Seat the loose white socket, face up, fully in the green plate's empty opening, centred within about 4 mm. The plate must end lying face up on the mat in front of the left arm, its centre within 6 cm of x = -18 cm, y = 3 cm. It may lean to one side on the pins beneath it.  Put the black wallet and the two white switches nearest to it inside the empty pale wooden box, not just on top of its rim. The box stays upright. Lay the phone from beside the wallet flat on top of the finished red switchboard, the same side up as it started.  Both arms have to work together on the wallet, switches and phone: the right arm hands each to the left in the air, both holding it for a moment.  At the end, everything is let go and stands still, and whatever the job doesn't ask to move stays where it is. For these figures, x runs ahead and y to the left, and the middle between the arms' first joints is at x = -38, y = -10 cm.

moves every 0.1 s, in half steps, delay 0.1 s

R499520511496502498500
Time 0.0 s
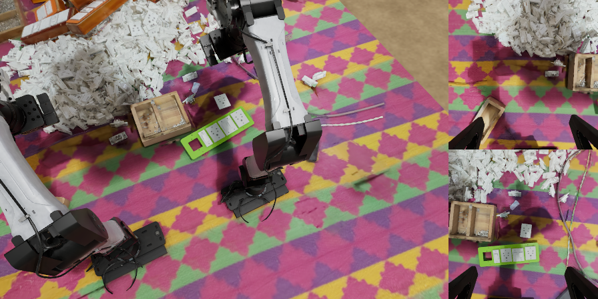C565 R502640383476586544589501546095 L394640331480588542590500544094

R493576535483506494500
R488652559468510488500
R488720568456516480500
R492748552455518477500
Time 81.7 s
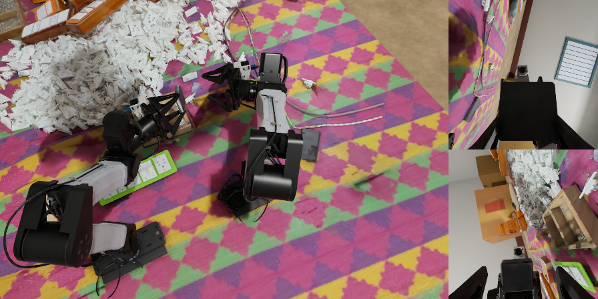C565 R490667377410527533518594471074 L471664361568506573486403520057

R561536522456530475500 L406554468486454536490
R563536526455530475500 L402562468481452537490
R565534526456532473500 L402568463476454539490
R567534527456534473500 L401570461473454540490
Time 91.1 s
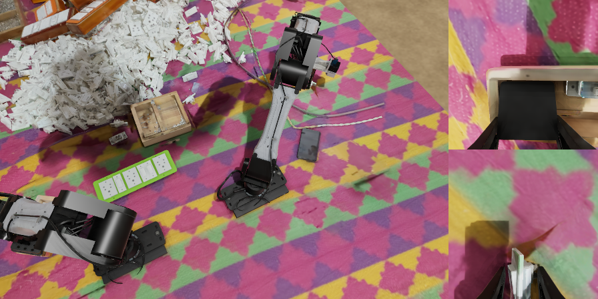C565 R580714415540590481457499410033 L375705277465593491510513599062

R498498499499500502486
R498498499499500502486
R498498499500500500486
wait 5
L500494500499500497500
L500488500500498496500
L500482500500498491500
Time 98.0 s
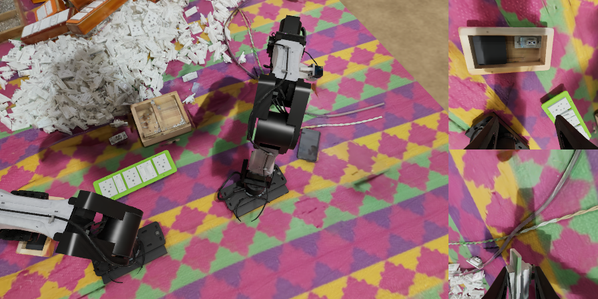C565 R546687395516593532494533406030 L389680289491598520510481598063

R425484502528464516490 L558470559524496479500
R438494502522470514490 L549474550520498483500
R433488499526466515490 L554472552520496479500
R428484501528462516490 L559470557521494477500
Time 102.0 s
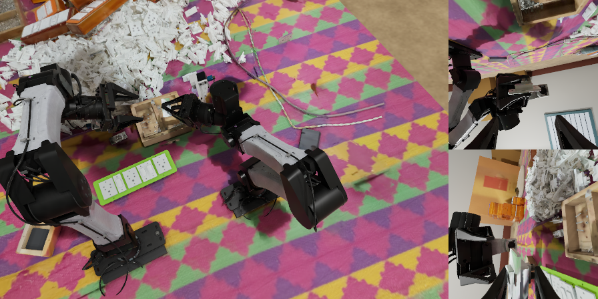C565 R460668360406518528522597513030 L446660354582548531475482595063

R492486494509492505490 L514486494494502490500
R494490495507494504490 L512488495495500493500
R497492496505496503490 L507492495496500494500
L504496497
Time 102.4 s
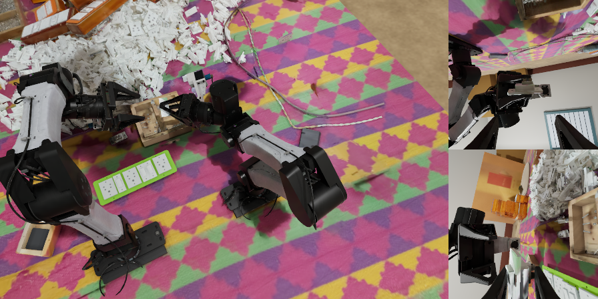C565 R459667359404514526519597517030 L447659354584546529475485596063

L504496497
hold
R501504503
R501504503
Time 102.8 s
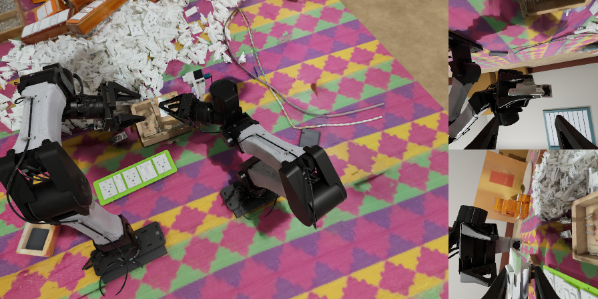C565 R459666359404513525518597519030 L448659354584545529475486596063

R501504503
hold
hold
L519512507499500502518
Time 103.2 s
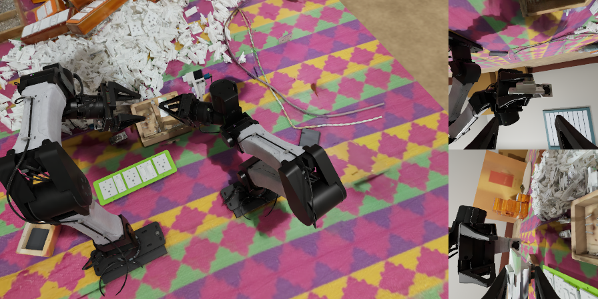C565 R459666359404514525519597518030 L448659354584545529475486596063

L534522513499500502518
L537528515499500502511
L532524516
L524516519505496503500
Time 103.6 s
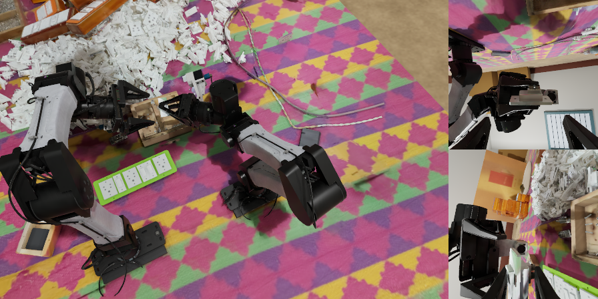C565 R459667359404514525519597518030 L453662355585545526477489597080

L521512515507496504500
L518510514507496504500
L512510513506496505500
L510510512504496505500
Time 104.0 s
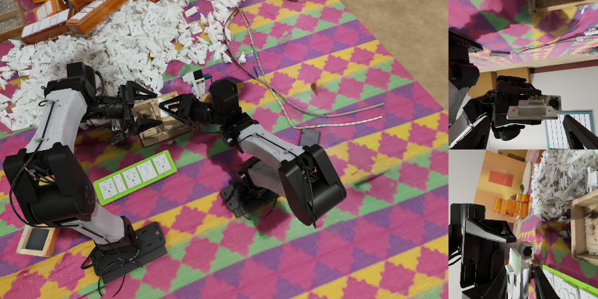C565 R459667359404514525519597518030 L458664356586545526476490597081

L508510511504496505500
L509512509504496505500
L509510509506496505500
L505508507505498507500
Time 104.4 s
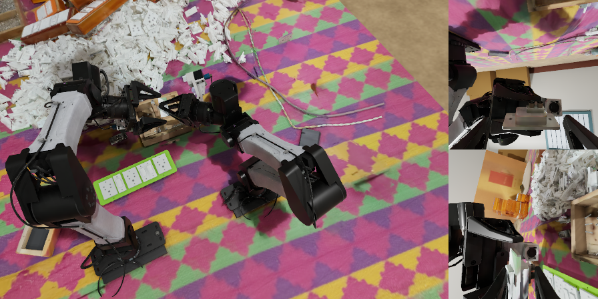C565 R459667359404514525519597518030 L460665357586544526475490596081

L499504506505498507500
L495504504505498507500
L493504505505496507500
L494504504505496507500
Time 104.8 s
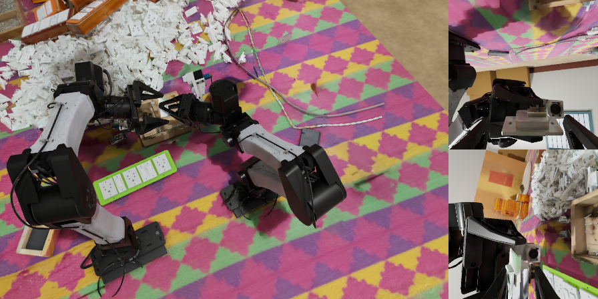C565 R459667359404514525519597518030 L461665357586544526476490597081

L494506504505498507500
L495504502505498507500
L496504500
L497504501
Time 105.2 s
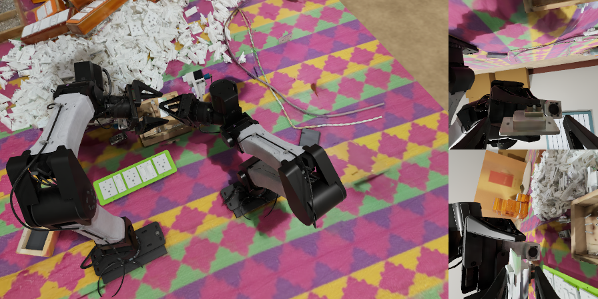C565 R459667359404514525519597518030 L461666358585545528475488596081

hold
hold
L500502500500500500461
L501502498498500499461
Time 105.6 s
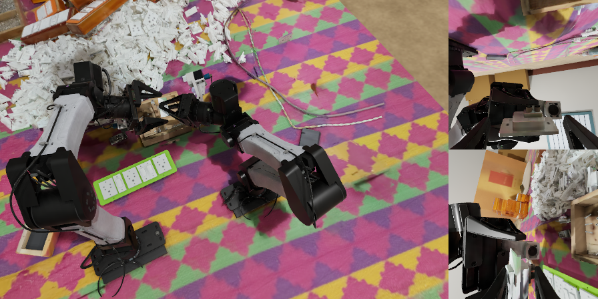C565 R459667359404514525519597518030 L460666358584546529475487596072

L501500498498500499479
L501500498498500499487
L501500498498500499487
L501500498498500499487
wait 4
R500498500500500500540
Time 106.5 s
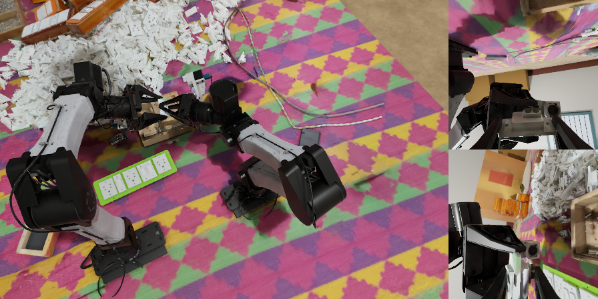C565 R459667359404514524519597518030 L460666358584546529475486596055

R500498500500500500540
R500498500500500500540
R500498500500500500519
R500498500500500500512
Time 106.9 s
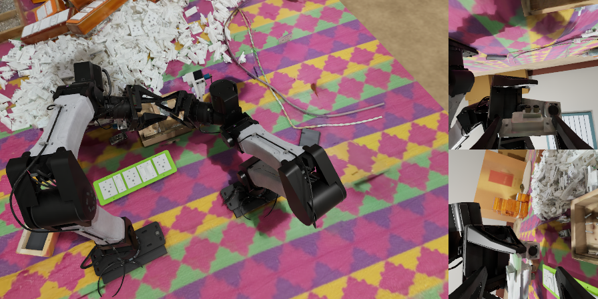C565 R459667359404514524519597518079 L460666358584547528474487596055

hold
hold
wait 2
R527492505 L479488494
R553486511 L458476485
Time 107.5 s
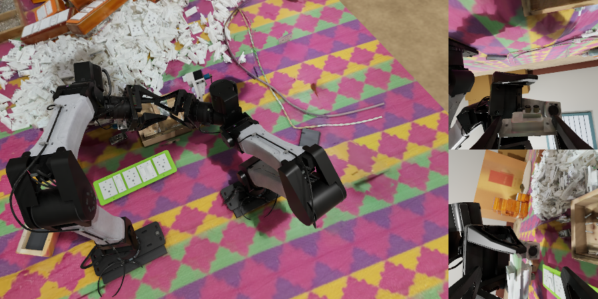C565 R459667359404514525519597518086 L460666358584547528475488596055

R573496510505512491500 L444482474507498508490
R574510495505518482500 L434494466515494514490
R571524484505524473500 L437512452516496522490
R573536488501528467500 L437518443517494529490
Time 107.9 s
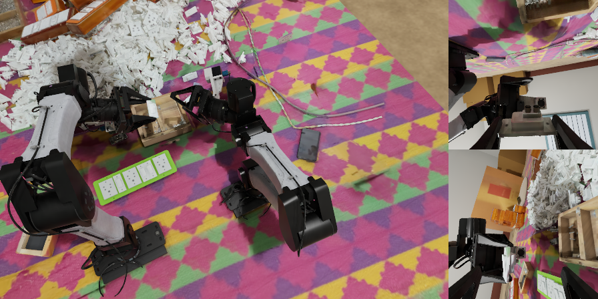C565 R471664362408514537523595521086 L452664354581548532472484595055

R580546498495534461500 L432522445515496532490
R585556501491536457500 L430526444513496536490
R589556498489536456500 L425530444510498537490
R589554494491534455500 L425532439510498539490
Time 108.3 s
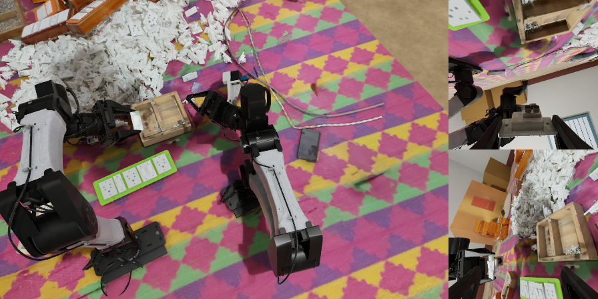C565 R484666362420526554542589519086 L442666346572556540470473591055

R559544490490520466500 L448524456505502530490
R558540487490516466500 L449526454505504530490
R565538488490518463500 L444526451502506530490
R554524492492514471500 L451522459501504525490
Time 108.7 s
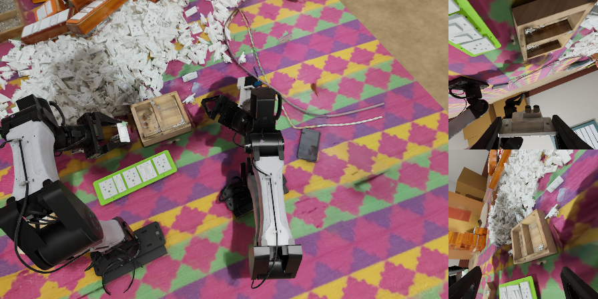C565 R495672362436540565559580509086 L433669339563564544472466590055

R557528489490512468500 L448522453500506527490
R563534487487512464500 L444524447501506530490
R552526491488510471500 L453520456500504522490
R555526490487508469500 L450522452499508524490
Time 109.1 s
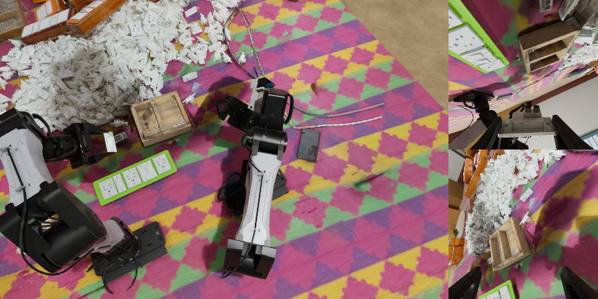C565 R506675363452552571571570498086 L424672333555570546475462589055

R560528488484508465500 L448524449496510525490
R552522491485508472500 L455520457496508521490
R557524489481506470500 L450524452494510521490
R564526490479506467500 L448524449494512521490
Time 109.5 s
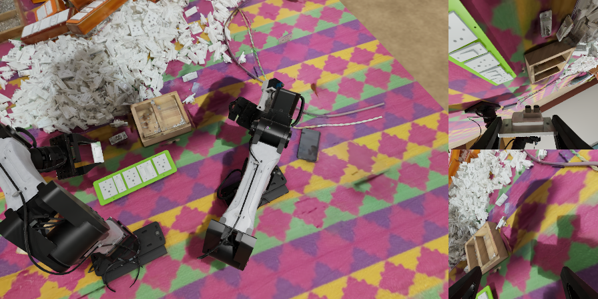C565 R515678363466562570581558488086 L417674328548575546479459589055

R556520492482506473500 L453522456493510519490
R561522491479504471500 L448524453491512518490
R568524490476504468500 L444522451490514520490
R560520492478504473500 L450518457492512516490
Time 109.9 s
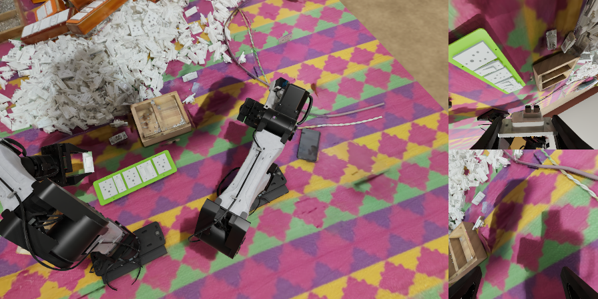C565 R525682362479573566587544479086 L410677321542580543484459590055

R564522492473502473500 L445518454491514518490
R573522493472502472500 L444518451491516518490
R566516493476502477500 L448516458491514513490
R571518493472500477500 L445518454491516513490
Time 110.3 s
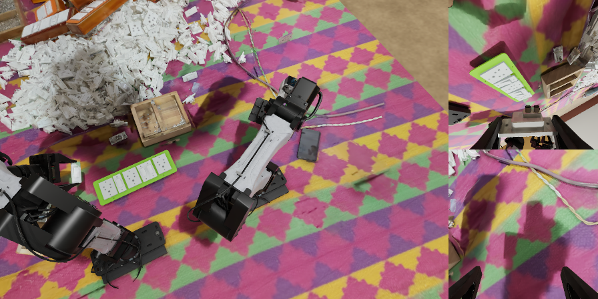C565 R535685362491583555591529471086 L402680315537584540490461591055

R575518493468500475500 L444518451489518512490
R567512496473500477500 L449514454490514511490
R574518495470498480500 L449516451488516510490
R580520494465498480500 L446518448488518510490
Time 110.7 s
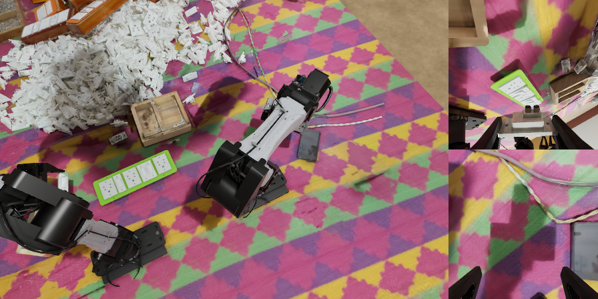C565 R546689362500591541593515467086 L394682310534587536495463593055

R572512496471498483500 L452516453489516508490
R572514496469494486500 L450518452487516507490
R568516490468494488500 L454518454488518505490
R567514492469494491500 L452518453488516505490
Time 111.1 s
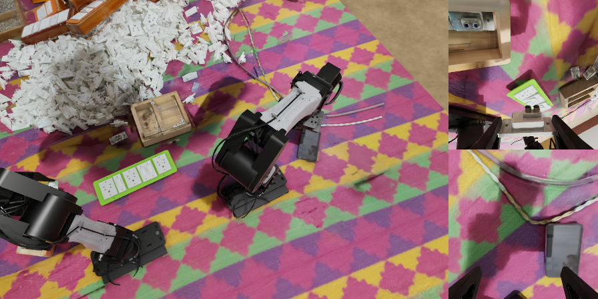C565 R557692362506596526594503467086 L387685304532589531501466594055

R543510491476496494500 L465514462492514503490
R533510488479496498500 L475516469493512501490
R529508488479496501500 L480516474493510501490
R529510488479496503500 L481518477493510501490
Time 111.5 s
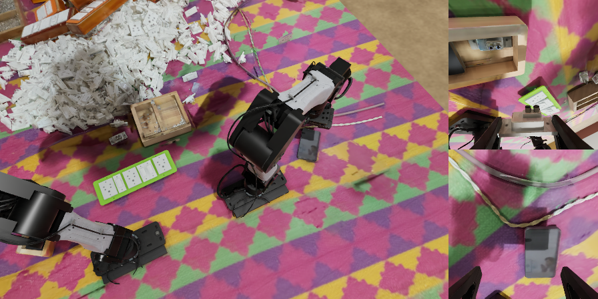C565 R564693362510598517595496469086 L382687300532590528506469595055

R522510487480496503500 L480518478495508502490
R514508485482498504500 L479516480495506502490
R512506486484498505500 L478516482496506503490
R510508485483498507500 L478516482495506502490
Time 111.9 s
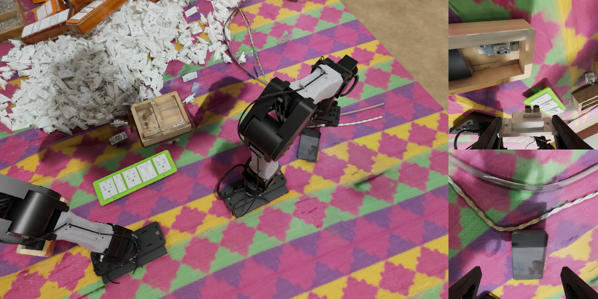C565 R570694363511599510595492471086 L381689298533591526508470595055

R508510484483498507500 L478516482495506502490
R506510483483498507500 L480514483495506502490
R499508484486500506500 L481510484496504503490
R495504484489500508500 L484508487
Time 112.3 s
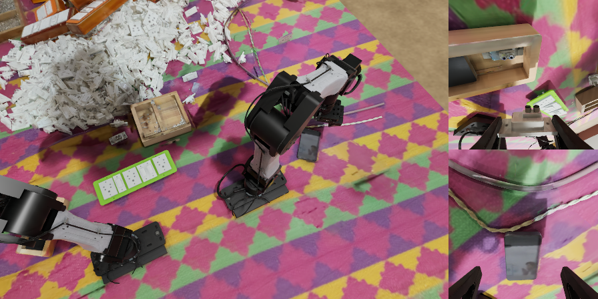C565 R573695363511599506596491472086 L379690297533591525509471595055

R492504485492500507500 L486506488
R489504486492500507500 L488506489
R489504486492502507500 L489506490
R489504486492502507500 L491504491
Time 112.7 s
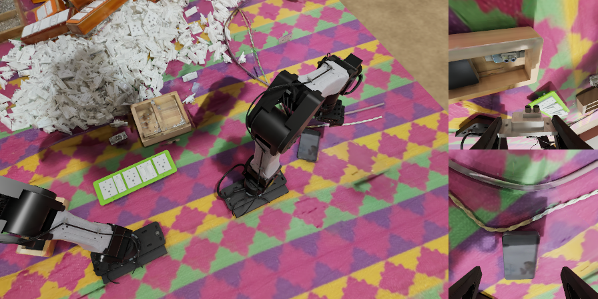C565 R573695363511599505596491473086 L379691297533591525510471595055

R490504488492502507500 L494502495
R493502492495502506500 L497502496
R496502495
hold
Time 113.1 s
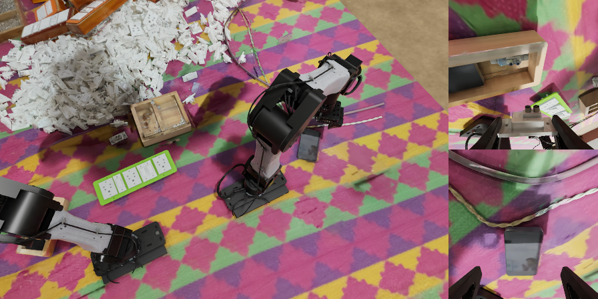C565 R572696361508600502596493473086 L378691296533592523511472595055

hold
hold
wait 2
R504508502 L495522497
R506518501500500504500 L488544494501500498490
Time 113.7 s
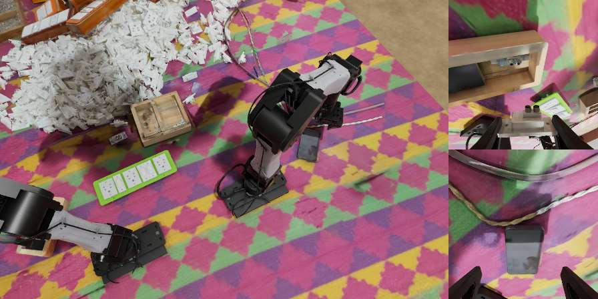C565 R572696361508600501596493473086 L377691296532592523511472595055

R508526502499502506500 L489556495
R510530503498500508500 L497560496
R510530507501500507500 L505550503
R509528509503498508500 L506542505
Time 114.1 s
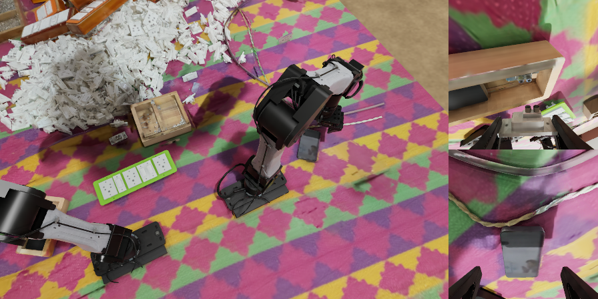C565 R573700360504600498595495470086 L376699295534591523510472595055

R506534510506498505500 L506532505
R503538511507496504500 L505524507
R500540509506496501500 L505518507
R495542506504496502500 L508514506
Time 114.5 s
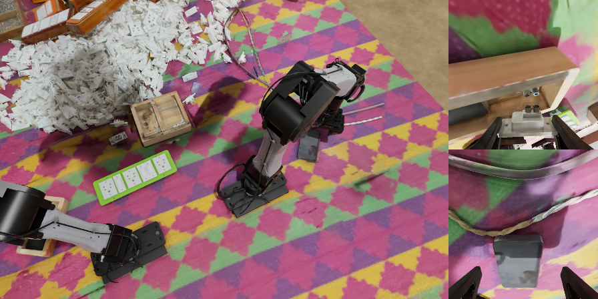C565 R575704360502600498595497469086 L377703295533591524510472595055

R494538504504496502500 L509512505
R495530504504496502500 L511510505
R494528504504496502500 L511510505
R492528503504496502500 L513510505
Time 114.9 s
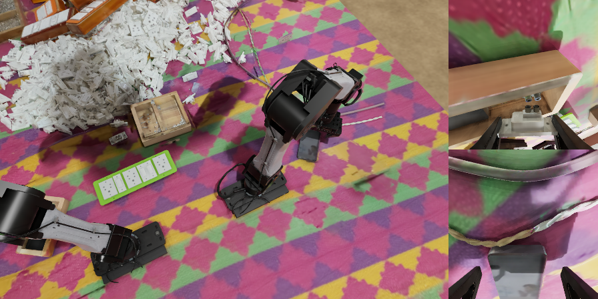C565 R575708361502600498595497469086 L376704295532592524511472595055

R491530500 L513510505
R491530500503496504500 L513512505
R492522503503496504500 L511510505
R490516502 L511508505
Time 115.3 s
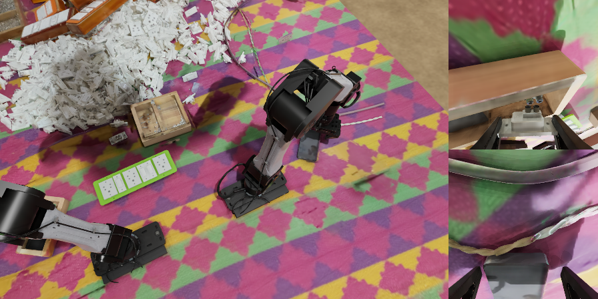C565 R575711361503600499595497469086 L377705295532592524511472595055

R491512500 L511506505
R489510499 L511504505
R487512498503496504500 L512504506
R487512498500496504500 L511504505
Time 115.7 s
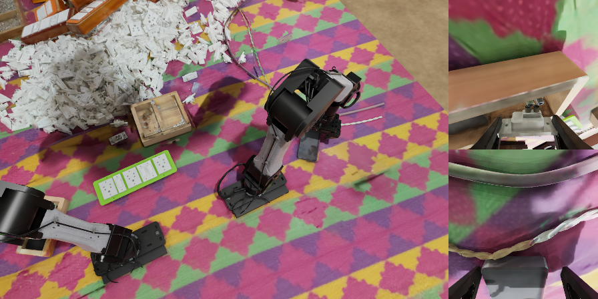C565 R576712361503600499595497469086 L377706295532592524511472595055

R489508499 L507502504
R495504502
hold
hold
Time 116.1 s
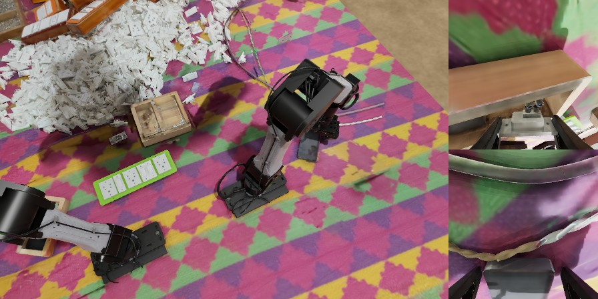C565 R574713361501600499596499470086 L378706295533592523511472595055

hold
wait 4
R501500498500500500463 L502498501503500499514
R501500498500500500463 L502498501503500499506
R500500500500500500480
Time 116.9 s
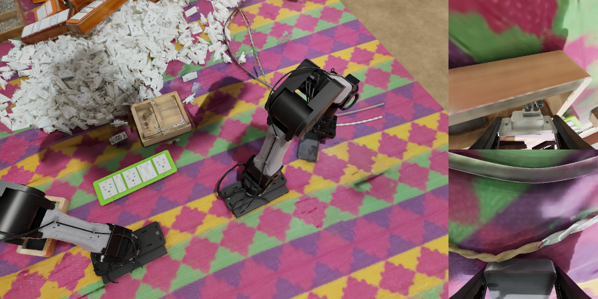C565 R574713361501600499596499471066 L378706295533591524510471595061

R500500500500500500487
R500500500500500500487
R500500500500500500487
hold
R500474500 L498482499
R500450500 L498464499
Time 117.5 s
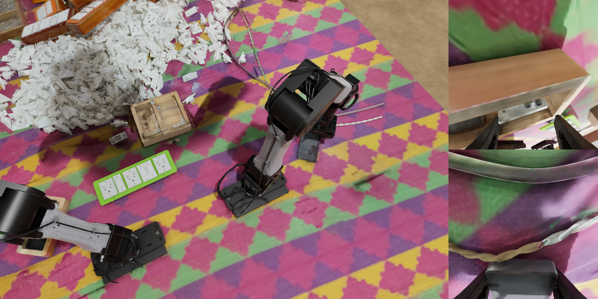C565 R574713361501600499596499471063 L378706296534591524510471595061

R500418500 L497438501
R504392505 L495416502
R481390502505500496490 L504392505499508511500
R452402493 L517380506499514515500
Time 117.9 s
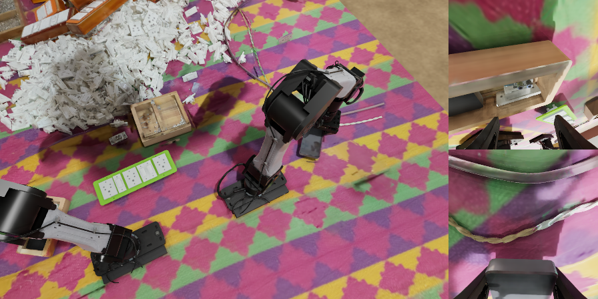C565 R575706361500600499596500471063 L378701296535590524509471595061

R420428486 L539400511501526521500
R406444486 L554428512498536526500
R430464487499506502490 L545462505497528519500
R429474482498508504490 L543478504496530521500
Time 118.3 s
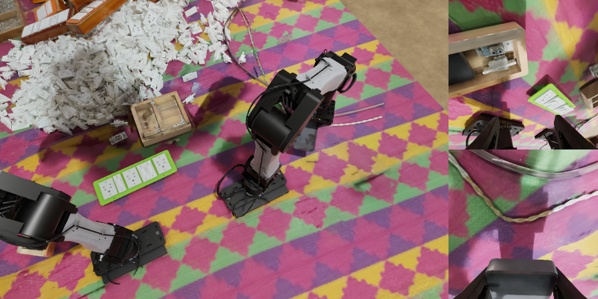C565 R565694361502600501597498474063 L383685299528593523524470592061

R425476484499510502490 L540486505498532526500
R438478489500508500490 L528488503499526524500
R432474488500508500490 L527484509502530530500
R430476487500510500490 L525484513504532536500
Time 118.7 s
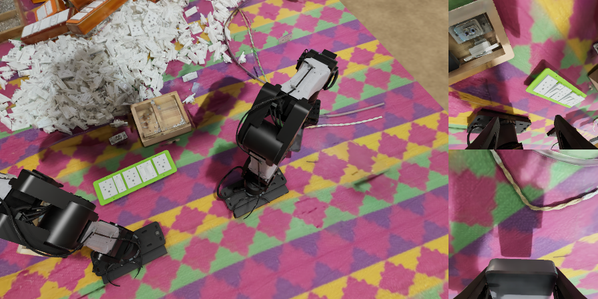C565 R555692360501600500596499474063 L392682301524595520540472587061

R441482488498508499490 L519492507503526529500
R434480484500508500490 L520486513506530532500
R429478484501512498490 L521486515509532536500
R442482486501510498490 L516492513507526530500
